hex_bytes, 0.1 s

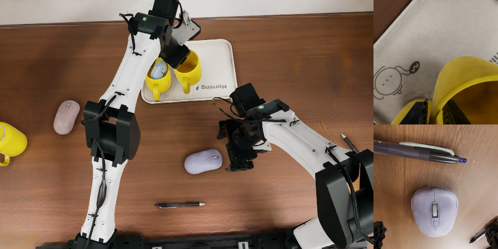R 104 837 229, -36 93 -10, 22 -2 -98, 87. L -28 783 508, 27 91 30, 70 3 -72, 10. Camera 907, 0 94 35, 100 1 0

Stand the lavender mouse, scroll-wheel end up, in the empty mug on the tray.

80080080080080080001480280480280E7EE828FFF
